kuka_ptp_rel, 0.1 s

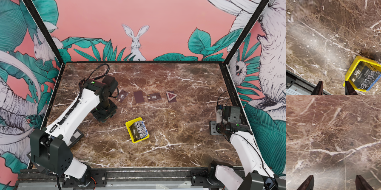R joints -12 60 32 -36 3 -11, 233 -362 63, 41 -14 -90, -5 -99 13, 57. L joints -23 89 81 -82 0 -66, 245 199 158, -2 1 -100, 68 -73 -1, 30. Camera -93 42 893, 54 -2 -84, -1 -100 1

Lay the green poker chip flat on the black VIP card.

R: PTP_REL {A1 -3.59, A2 -2.60, A3 -1.25, A4 -0.49, A5 -0.36, A6 -0.06}
R: GRIP(55.7)
L: GRIP(30.0)
